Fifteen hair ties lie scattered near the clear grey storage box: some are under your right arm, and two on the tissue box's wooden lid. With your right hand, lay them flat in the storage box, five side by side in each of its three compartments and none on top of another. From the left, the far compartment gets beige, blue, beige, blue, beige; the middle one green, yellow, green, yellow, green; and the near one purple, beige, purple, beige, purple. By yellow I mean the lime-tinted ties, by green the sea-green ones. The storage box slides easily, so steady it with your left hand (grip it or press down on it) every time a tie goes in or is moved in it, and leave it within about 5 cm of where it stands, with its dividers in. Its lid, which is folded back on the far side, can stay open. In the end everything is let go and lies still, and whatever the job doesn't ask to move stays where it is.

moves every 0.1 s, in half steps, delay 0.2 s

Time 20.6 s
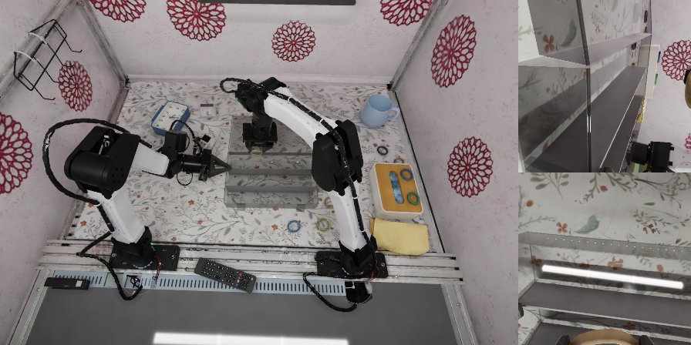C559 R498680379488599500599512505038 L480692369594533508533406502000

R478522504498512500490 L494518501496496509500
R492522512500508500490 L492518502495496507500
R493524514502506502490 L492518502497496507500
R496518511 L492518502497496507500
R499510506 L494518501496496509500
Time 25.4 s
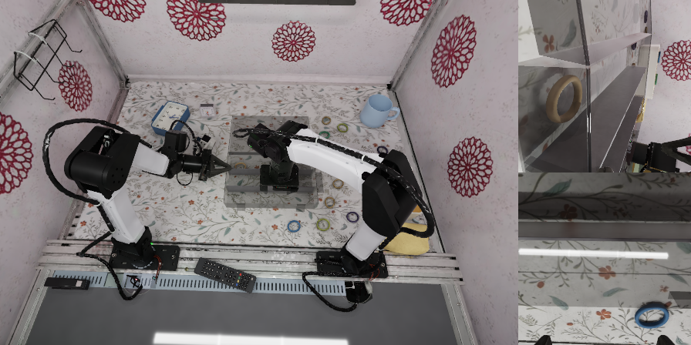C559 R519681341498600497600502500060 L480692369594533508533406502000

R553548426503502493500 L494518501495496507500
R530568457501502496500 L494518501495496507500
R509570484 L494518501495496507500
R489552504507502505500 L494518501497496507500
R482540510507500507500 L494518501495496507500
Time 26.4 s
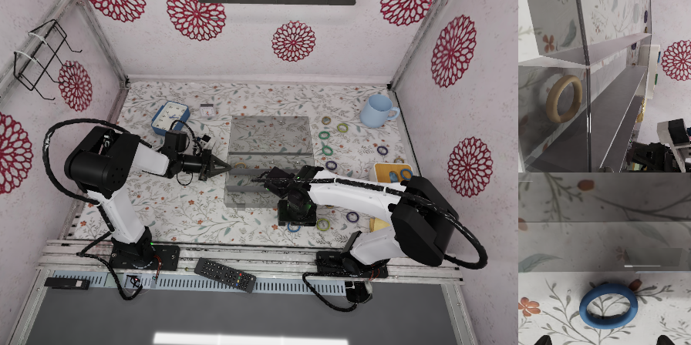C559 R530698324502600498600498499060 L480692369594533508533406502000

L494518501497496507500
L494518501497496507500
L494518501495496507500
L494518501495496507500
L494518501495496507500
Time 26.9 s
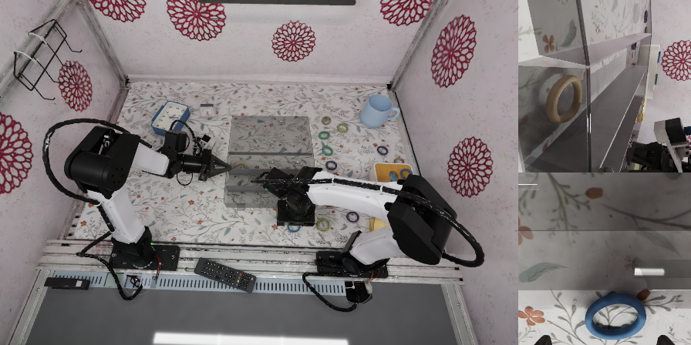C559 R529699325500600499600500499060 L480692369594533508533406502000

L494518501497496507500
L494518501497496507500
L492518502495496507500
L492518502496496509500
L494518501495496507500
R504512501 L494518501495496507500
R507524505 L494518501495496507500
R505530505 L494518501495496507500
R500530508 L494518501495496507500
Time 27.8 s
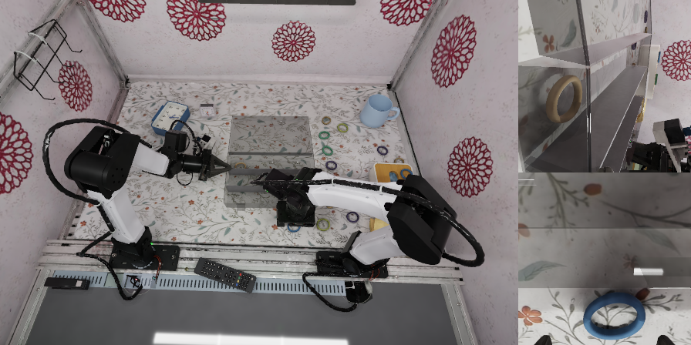C559 R530700324501600499600499499060 L480692369594533508533406502000

R494532511502498502494 L492518502495496507500
R492536512503498504494 L492518502495496507500
R492528512503498504471 L494518501495496507500
R496520509502500502474 L494518501495496507500
R502518508502500500486 L494518501495496507500
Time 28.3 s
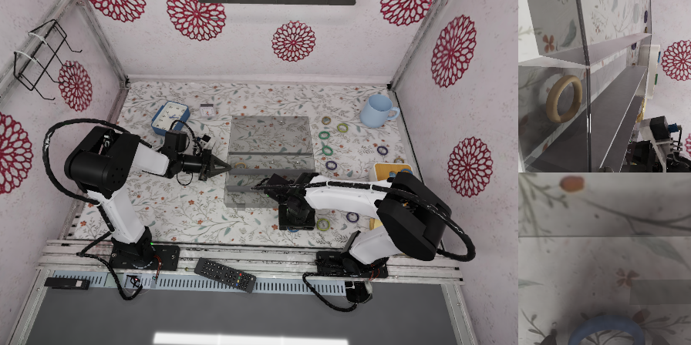C559 R531705324502600499600498499049 L480692369594533508533406502000

R501516506500500500489 L494518501495496507500
R501488506500500500489 L494518501495496507500
R501458506500500500489 L494518501495496507500
R499408506 L494518501495496507500
R496362509 L494518501495496507500
R489356527 L494518501495496507500
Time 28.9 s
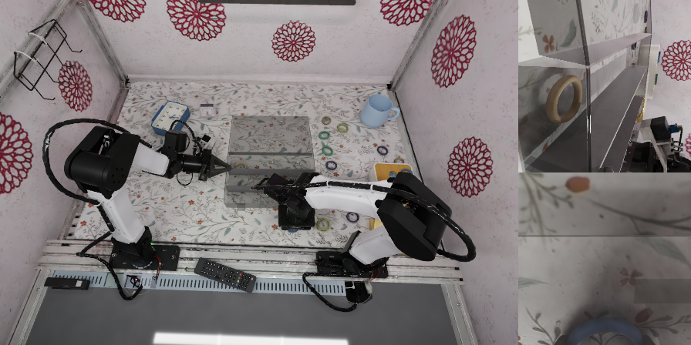C559 R530703324502600498600498500040 L480692369594533508533406502000

R494374534 L492518502495496507500
R484422564494498491490 L494518501495496507500
R468454594494496489490 L494518501495496507500
R448482620494494491490 L494518501497496507500
R438490632497494494490 L492518502495496507500
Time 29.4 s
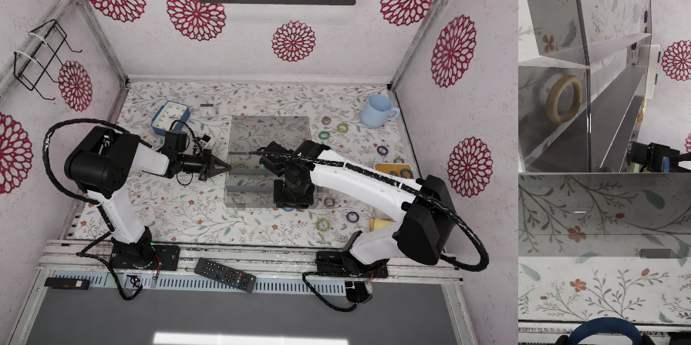C559 R524679333498600502600502498039 L480692369594533508533406502000

R431492638500492498490 L492518502495496507500
R432492640500492500490 L494518501495496507500
R437496635500494500490 L494518499495496507500
R443500625 L494518499495496507500
R461514593498494498490 L494518501495496507500
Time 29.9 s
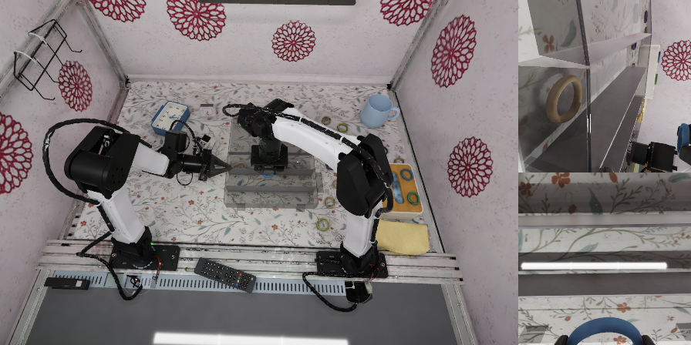C559 R509678361501600500600499498039 L480692369594533508533406502000

R474526566495494497490 L494518501495496507500
R494534534493496495490 L494518501495496507500
R498536523495498497490 L494518501495496507500
R502536518 L494518501495496507500
R500538518 L494518501495496507500
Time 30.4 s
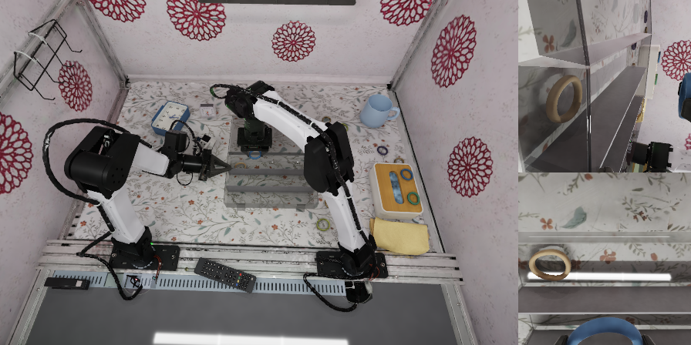C559 R500682377501600500600499499039 L480692369594533508533406502000

R500534518 L492518502495496507500
R501530516 L494518501495496507500
R501520516 L494518501495496507500
R503514514 L494518501495496507500
R505514513 L494518501495496507500
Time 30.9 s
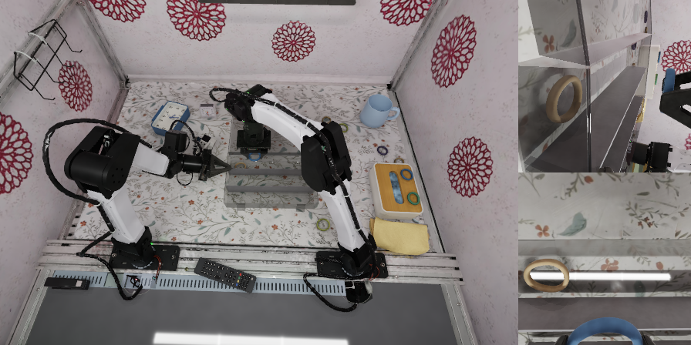C559 R500686377501600500600499499039 L480692369594533508533406502000

R505514513 L494518501495496507500
R504512511 L494518501495496507500
R502508508 L492518502495496507500
R498502502 L492518502495496507500
L494518501495496507500
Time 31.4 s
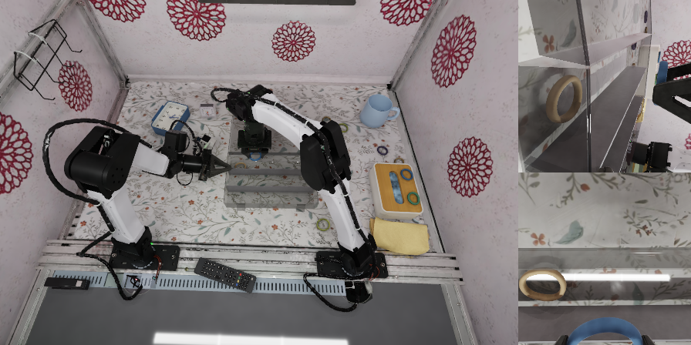C559 R501687379502600499600498499039 L480692369594533508533406502000

R498498500 L494518499495496507500
L494518501495496507500
L494518501495496507500
L494518501495496507500
L494518501495496507500
L494518501495496507500
L494518501497496507500
L492518502495496507500
R500520498 L492518502495496507500
R500542498 L494518501495496507500
R501564496 L494518499495496507500
R498568498 L494518501495496507500
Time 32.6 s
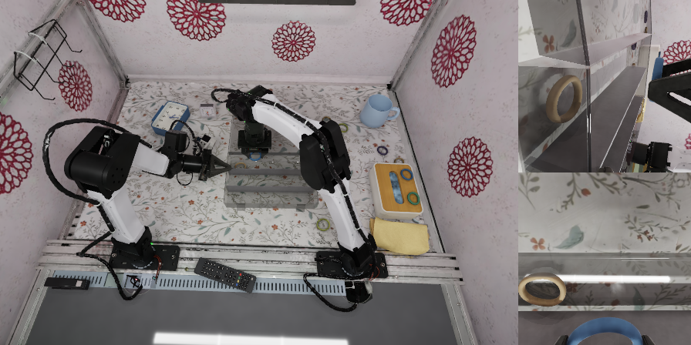C559 R501689379502600499600498500039 L480692369594533508533406502000

R493554505 L494518501495496507500
R489542508505500505490 L494518501495496507500
R491534508503500506490 L494518501495496507500
R494532503 L494518501495496507500
R496524499500500502514 L494518501495496507500
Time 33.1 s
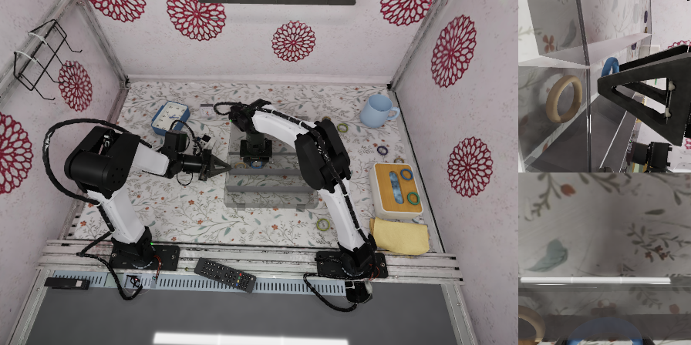C559 R501700379502600499600498500039 L480692369594533508533406502000

R498518498500500500509 L494518501495496507500
R499514496498500500505 L492518502495496507500
R501510496 L492518502495496507500
R501478494 L494518501497496507500
R501448494 L494518499495496507500
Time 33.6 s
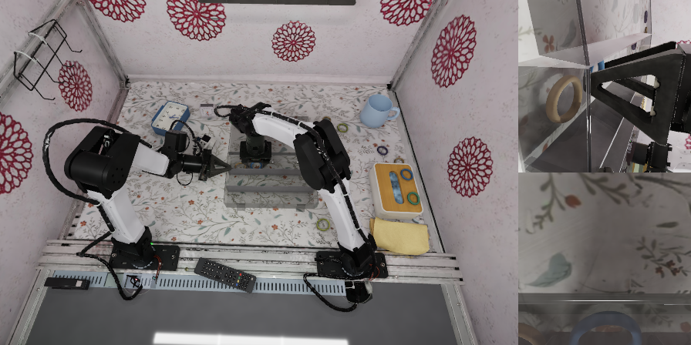C559 R501702379500600501600500500048 L480692369594533508533406502000

R515414505498500498507 L494518499495496507500
R526388517502500500507 L494518501495496507500
R569406541504500499505 L494518501495496507500
R608426560504500497500 L494518501495496507500
R635448577507500496500 L494518501495496507500
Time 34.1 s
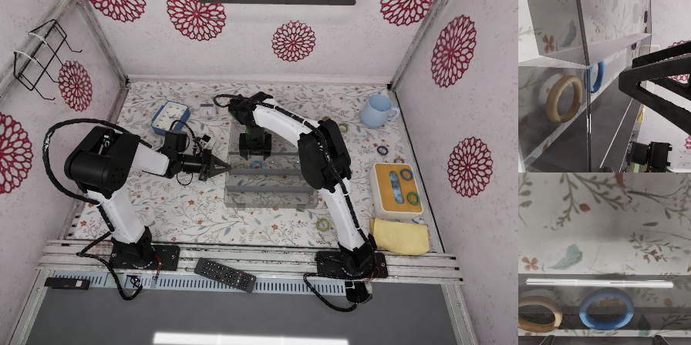C559 R501693382500600501600500500054 L480692369594533508533406502000

R640454591516496499500 L494518501495496507500
R635458596522492500500 L492518502495496507500
R628460599527490501500 L492518502495496507500
R626464600527490501500 L494518501495496507500
R624466604526490499500 L494518499495496507500
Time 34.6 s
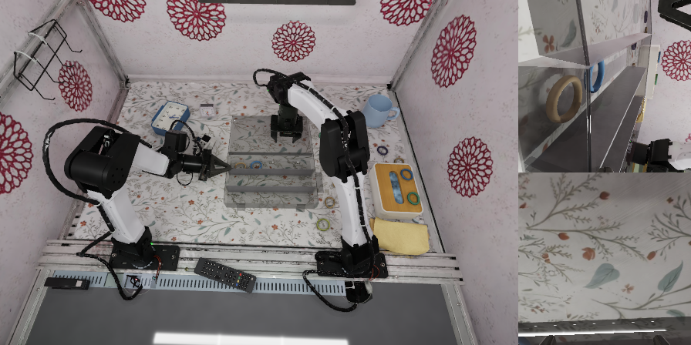C559 R528689398501600503600499495054 L480692369594533508533406502000

R624466610526490499500 L494518499495496507500
R623474616526490499500 L494518501495496507500
R619500609520490498500 L494518501495496507500
R613518600514490497500 L494518501495496507500
R578536576510490498500 L494518501495496507500
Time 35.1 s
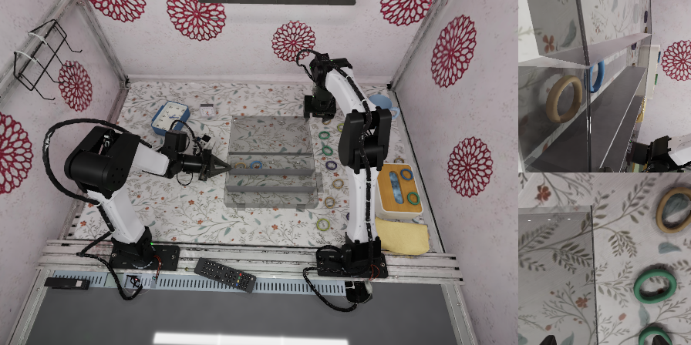C559 R556684418501598517600500495054 L480692369594533508533406502000

R545548554506490499500 L494518501495496507500
R514546528502492500500 L494518501495496507500
R493538528504492501500 L494518501495496507500
R489528529507494503500 L492518502495496507500
R489526527509496502500 L492518502495496507500
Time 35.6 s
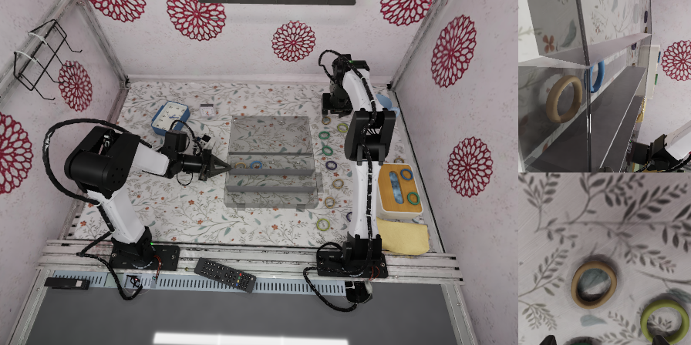C559 R571694429503598519600498497054 L480692369594533508533406502000

R490518522507496503500 L494518501495496507500
R491514516506498501500 L494518499495496507500
R490510510 L494518501495496507500
R491508508 L494518501495496507500
R489502506 L494518501495496507500
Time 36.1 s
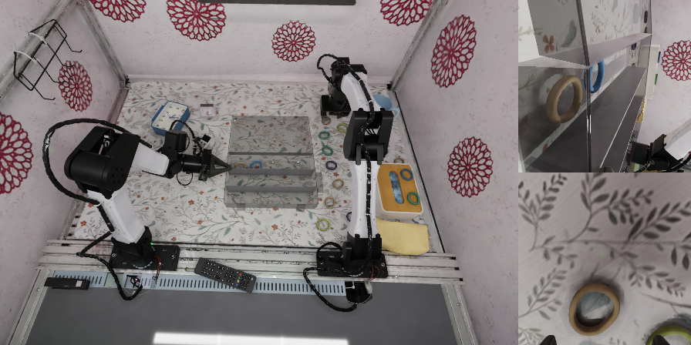C559 R571697432502598522600498498054 L480692369594533508533406502000

R489498508 L494518501495496507500
R491500506 L494518501495496507500
R493500504 L494518501495496507500
R494500501 L494518501495496507500
L492518502495496507500
